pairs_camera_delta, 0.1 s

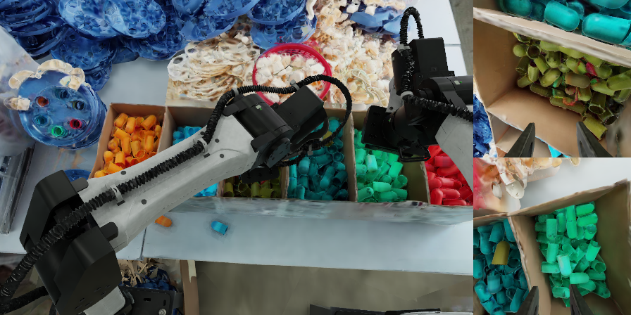R 268 -32 627, 7 14 99, 97 23 -10, 31. L 27 -6 650, -6 5 100, 18 98 -4, 41. Camera 777, -4 -37 -93

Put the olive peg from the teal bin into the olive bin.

R: position x=-13 y=-5 z=-7 rotation rx=+1.0 ry=+2.1 rz=+0.9 grip=-1 | L: position x=-21 y=+27 z=-37 rotation rx=+1.9 ry=-0.4 rz=+8.6 grip=+1
